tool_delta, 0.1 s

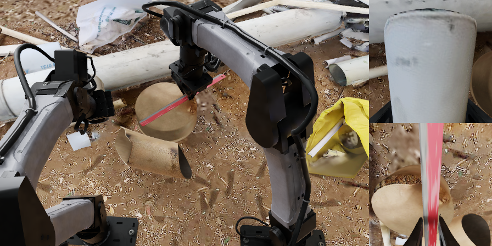R 11 572 467, -4 100 5, 61 6 -79, 18. L -247 583 420, -12 85 51, 97 0 24, 82. Camera 699, 0 84 54, 100 0 0

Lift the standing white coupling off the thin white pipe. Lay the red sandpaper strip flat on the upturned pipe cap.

R488477510500502529493 L500500500500500500493
